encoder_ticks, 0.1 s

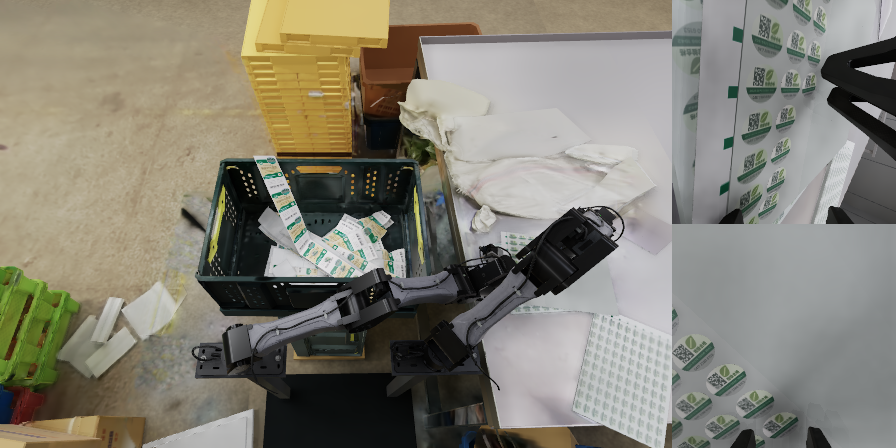R joints -55 124 84 -47 0 -6, 234 -555 33, 2 -3 -100, -76 -65 0, 29. L joints -74 169 144 -6 7 -86, 175 -481 35, 10 -84 -53, 6 -53 85, 45. Camera -158 1 1008, 48 0 -88, -1 -100 -1
1424,3454,2999,1509,2053,1982,29,1201,3976,3690,1976,2125,1069,45

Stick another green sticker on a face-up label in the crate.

1423,3482,3002,1501,2053,1981,28,1202,3984,3694,1962,2128,1073,45
